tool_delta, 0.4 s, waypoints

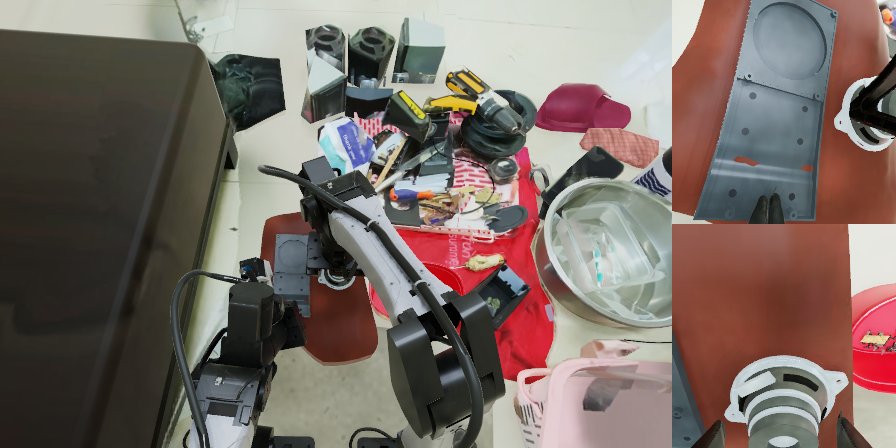R 20 733 261, 2 100 -4, 100 -2 -1, 61. L -67 735 190, 22 77 60, 93 -36 12, 0. Camera 760, 2 90 43, 100 -2 0

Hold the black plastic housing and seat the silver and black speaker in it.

R498501504501502500462 L493492509503500499500
